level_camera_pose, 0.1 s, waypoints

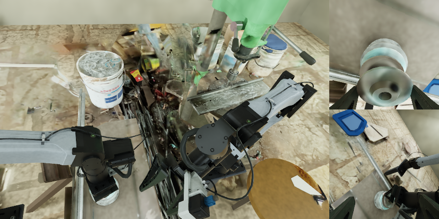R 43 458 131, -69 51 -50, -71 -61 35, 91. L -121 650 221, -1 100 0, 56 0 -83, 75. Camera 739, 10 76 65, 99 -13 0
R511614283431551450429439535091 L470662305499600500556500417075

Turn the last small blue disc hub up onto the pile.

R511615283431552450429439535092 L471665307502600500556499417064
